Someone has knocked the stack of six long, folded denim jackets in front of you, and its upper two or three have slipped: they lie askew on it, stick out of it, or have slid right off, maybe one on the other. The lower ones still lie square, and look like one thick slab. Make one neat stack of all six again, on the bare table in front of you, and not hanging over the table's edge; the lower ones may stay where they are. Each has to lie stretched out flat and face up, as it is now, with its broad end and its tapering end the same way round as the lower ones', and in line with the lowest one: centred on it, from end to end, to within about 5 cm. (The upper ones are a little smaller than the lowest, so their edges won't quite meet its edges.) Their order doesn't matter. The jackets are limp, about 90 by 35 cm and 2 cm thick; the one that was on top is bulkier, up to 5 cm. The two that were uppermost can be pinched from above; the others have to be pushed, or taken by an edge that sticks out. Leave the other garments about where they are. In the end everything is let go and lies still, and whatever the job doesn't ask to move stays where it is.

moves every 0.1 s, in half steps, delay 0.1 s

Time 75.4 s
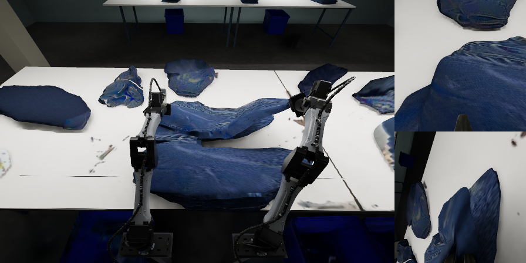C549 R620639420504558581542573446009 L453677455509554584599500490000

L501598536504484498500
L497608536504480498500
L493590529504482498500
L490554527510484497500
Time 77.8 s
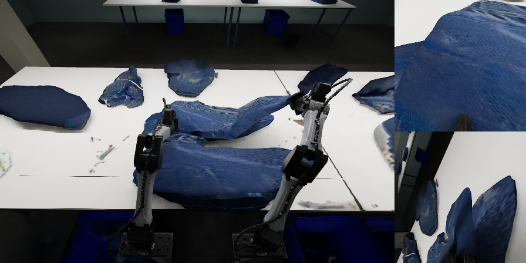C549 R621639427497547588549577460009 L458699444492556582599500510000

R519482512513498491492 L496508476490492499500
R517482510513500491492 L496508478490494499500
R517482510511500491492 L496508480490494501500
R517484508511500491492 L494508480490494501500
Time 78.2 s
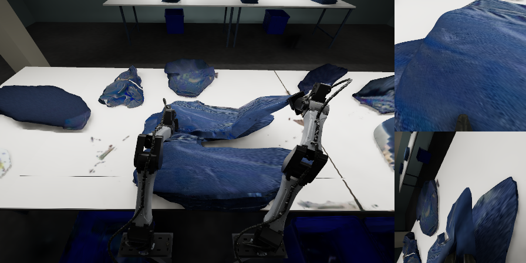C549 R621639428497546589549578461009 L458699443491557582599499511000

R517486508509500493492 L494508480490494501500
R515486509509500493492 L494508482490496501500
R515490507507502493492 L495508488494496501500
R511492505506502495492 L495506494
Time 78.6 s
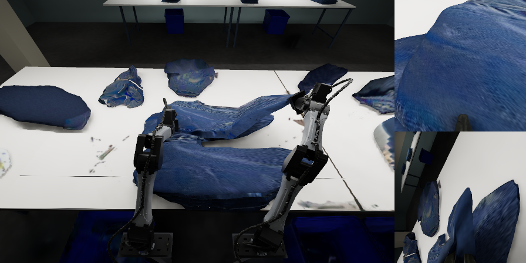C549 R622638428497544590551578463009 L458699442490559580599500513000

R506494503 L496506496
R504500502 L496506498
R504504500 L496506498
R502504498 L496504498
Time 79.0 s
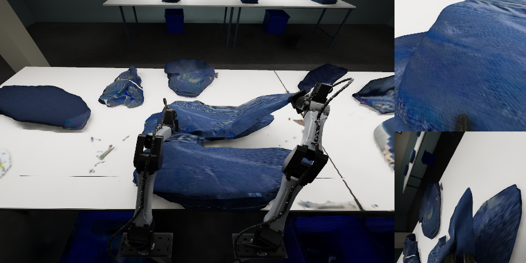C549 R623637429497542591552578466009 L458699441489559580599500514000

L496504498
L496504498
R500496496 L498504500
R498494496
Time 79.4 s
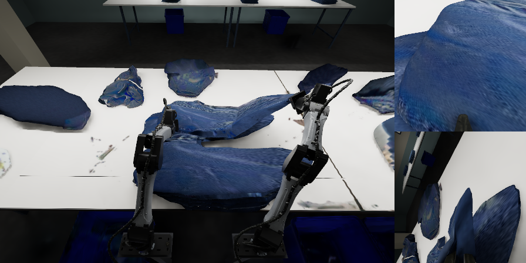C549 R623638429498542591552578465009 L458700441489560580599500514000

R498494496
R498494496
R498494496
R496494496
R496494496
R496494496
R496494496
R496494496
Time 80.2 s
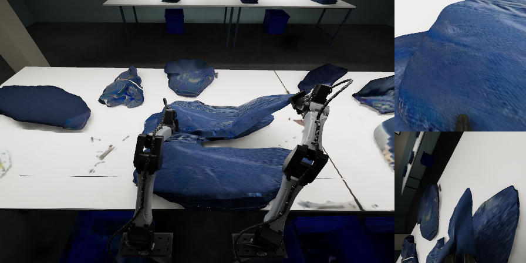C549 R624638429499542591552578464009 L458700441489560580599500514000

R496494498
R496494498
R496494498
R494494499
R494494499
R496494498
R496494498 L501494506500502500500
R496494498 L499486512502504500500
R496498500 L497474534504510500500
R496498500 L495462555508516499500
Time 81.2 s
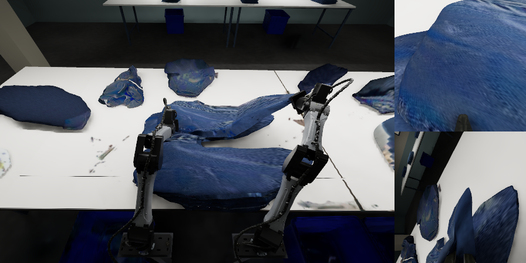C549 R624638429499542591552578464009 L458699441489560579599500514000

L492462581514522499500
L487468594516524499500
L490484585514522499500
L498500568510520499500
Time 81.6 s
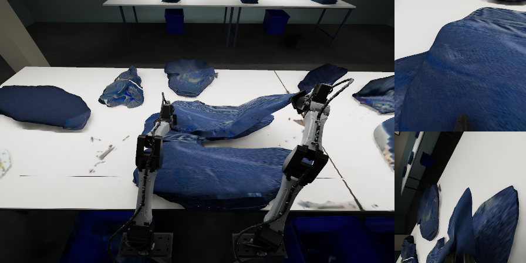C549 R624637429499542591552578464009 L456696452493557582600501508000

L508520537506518497500
L512524521506514497500
L515520511506512497500
L515526511506512495500
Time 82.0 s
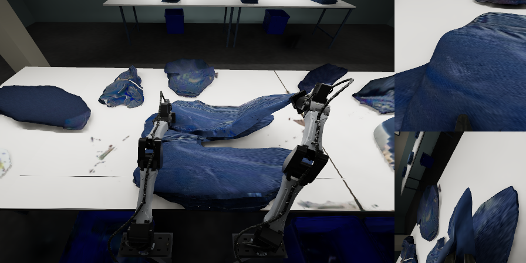C549 R624637429499542591552578464009 L454699457495556582600501504000

L514528505506510495500
L514530499504510496500
L515530485500506496500
L513528471494504497500
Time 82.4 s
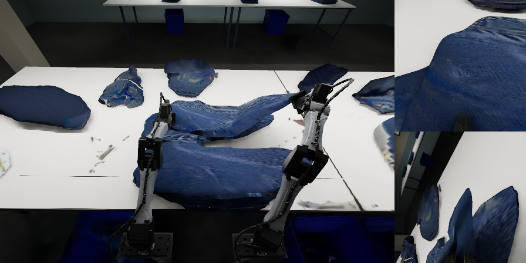C549 R624637429499542591552578464009 L454699458496553585600501504000

L510528455487502495500
L505528443482498496500
L504526437479496494500
L502524438479494494500
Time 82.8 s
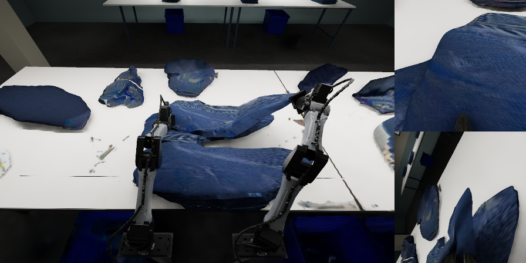C549 R624637429499542591552578464009 L453700454495553585600501505000

L502522440480492496500
L505520443482492496500
L507518451484494496500
L508514457486496495500
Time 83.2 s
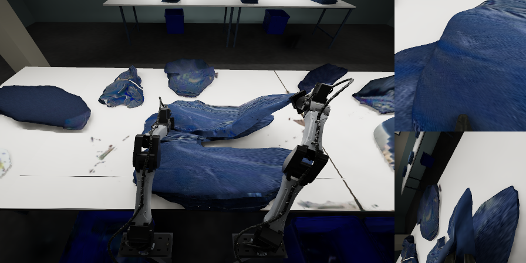C549 R624637429499542591552578464009 L452701446492558581600500510000

L509514463486498495500
L511516463486498495500
L515516464486500495500
L517510472489502495500
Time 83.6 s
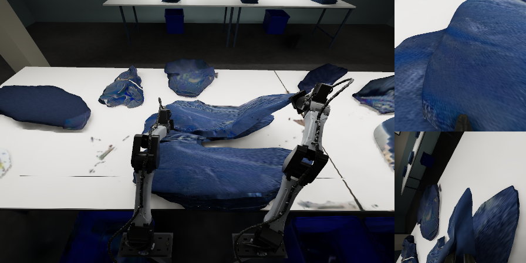C549 R624637429499542591552578464009 L451701442488561578599501514000

L517508472489502495500
L517508470489502495500
L518506474491502495500
L518506478491502495500
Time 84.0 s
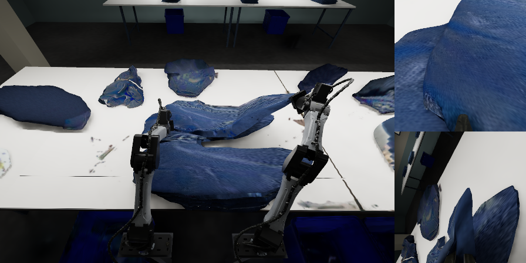C549 R624637429499542591552578464009 L451702440488562577599501515000

L517504484493502495500
L517504486493504495500
L517504486494504497500
L517504486494504497500
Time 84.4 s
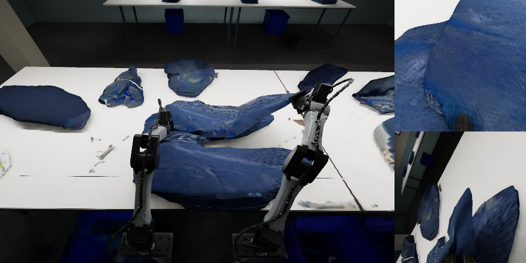C549 R624637429499542591552578464009 L451702439487563577599501515000

L517502486494504497500
L515502489496504496500
L512502495
L505490508
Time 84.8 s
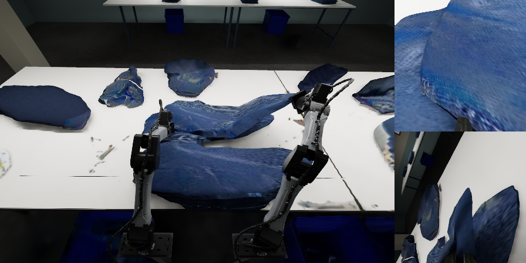C549 R624637429499542591552578464009 L452704436488567573599502515000

L505488510506502497500
L505488510
L505488510
L505488510
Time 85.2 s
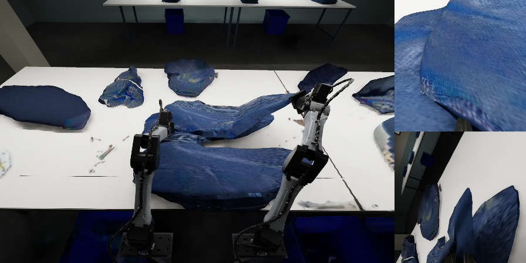C549 R624637429499542591552578464009 L452704436488567573599501515000

L505488510
L505488510
L505488510
L503490508
